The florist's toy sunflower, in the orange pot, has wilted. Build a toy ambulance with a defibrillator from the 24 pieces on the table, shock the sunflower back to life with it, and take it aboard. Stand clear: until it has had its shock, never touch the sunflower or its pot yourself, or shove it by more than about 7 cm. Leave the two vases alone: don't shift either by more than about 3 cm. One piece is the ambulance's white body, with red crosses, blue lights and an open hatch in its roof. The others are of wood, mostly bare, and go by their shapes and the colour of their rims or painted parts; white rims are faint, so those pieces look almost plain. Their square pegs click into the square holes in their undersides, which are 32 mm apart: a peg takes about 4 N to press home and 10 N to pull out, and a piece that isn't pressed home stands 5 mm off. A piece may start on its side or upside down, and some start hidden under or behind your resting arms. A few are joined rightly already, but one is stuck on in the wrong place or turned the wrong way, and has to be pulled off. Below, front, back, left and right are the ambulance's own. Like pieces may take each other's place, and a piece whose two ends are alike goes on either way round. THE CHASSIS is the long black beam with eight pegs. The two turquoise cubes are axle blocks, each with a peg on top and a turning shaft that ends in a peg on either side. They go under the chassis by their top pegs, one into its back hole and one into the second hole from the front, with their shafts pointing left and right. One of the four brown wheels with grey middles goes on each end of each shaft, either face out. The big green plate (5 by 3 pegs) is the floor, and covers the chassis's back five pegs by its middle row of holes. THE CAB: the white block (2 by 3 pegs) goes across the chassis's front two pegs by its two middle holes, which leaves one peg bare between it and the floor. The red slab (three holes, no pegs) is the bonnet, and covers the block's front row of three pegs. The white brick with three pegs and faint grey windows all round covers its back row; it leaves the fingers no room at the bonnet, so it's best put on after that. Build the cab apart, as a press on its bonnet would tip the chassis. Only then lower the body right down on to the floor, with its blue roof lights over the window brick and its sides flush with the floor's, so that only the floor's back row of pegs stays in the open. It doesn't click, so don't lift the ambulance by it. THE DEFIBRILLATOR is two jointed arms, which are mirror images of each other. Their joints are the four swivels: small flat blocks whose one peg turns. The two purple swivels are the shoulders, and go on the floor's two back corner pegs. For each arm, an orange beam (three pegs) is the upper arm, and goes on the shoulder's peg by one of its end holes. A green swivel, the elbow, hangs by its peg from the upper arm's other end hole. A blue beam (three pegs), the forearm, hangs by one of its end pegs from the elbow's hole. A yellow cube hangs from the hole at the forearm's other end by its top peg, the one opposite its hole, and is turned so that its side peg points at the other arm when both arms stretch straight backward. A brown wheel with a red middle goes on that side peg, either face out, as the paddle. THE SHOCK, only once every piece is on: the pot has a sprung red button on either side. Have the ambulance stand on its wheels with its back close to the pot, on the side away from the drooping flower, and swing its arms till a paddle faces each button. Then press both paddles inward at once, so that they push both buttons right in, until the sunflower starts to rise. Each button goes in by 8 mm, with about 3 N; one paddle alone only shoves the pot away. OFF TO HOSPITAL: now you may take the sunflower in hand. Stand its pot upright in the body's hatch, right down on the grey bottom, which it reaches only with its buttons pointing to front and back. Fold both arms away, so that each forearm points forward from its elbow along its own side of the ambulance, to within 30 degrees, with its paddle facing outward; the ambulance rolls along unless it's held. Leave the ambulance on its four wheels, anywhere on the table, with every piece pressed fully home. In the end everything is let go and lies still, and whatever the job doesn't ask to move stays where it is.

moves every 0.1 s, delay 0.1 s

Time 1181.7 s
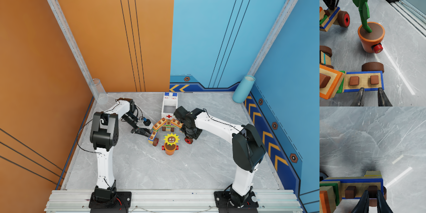C550 R546699365519595526580501440013 L485697362570562464454500411021

R502500509500473500490
R500500510500472501490
R499500510500472501490
R498500510501471501490
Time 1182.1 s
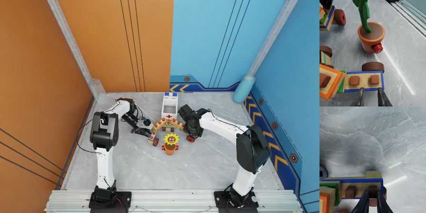C550 R548699368512595530593500463013 L485697362570562464454500411021

R497500510501470501490
R496501510500469501490
R494501511500469502490
R493501512501469502490
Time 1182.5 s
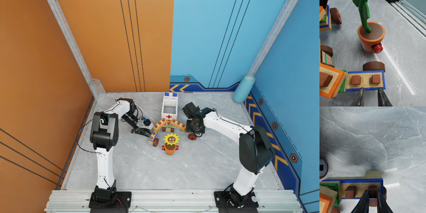C550 R550698372505595531599499488013 L485697362570562464454500411021

R491501512501469502490
R490501512501468502490
R489502512501468502490
R487501514501468502490
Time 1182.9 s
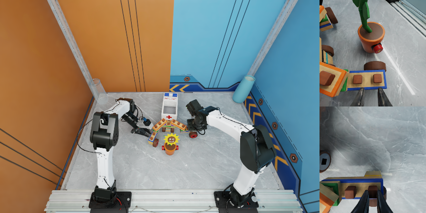C550 R550698375498595531599499512013 L485697362570562464454500411021

R485501516501468502490
R483502518501469503490
R482502516501469503490
R480502515501469504490
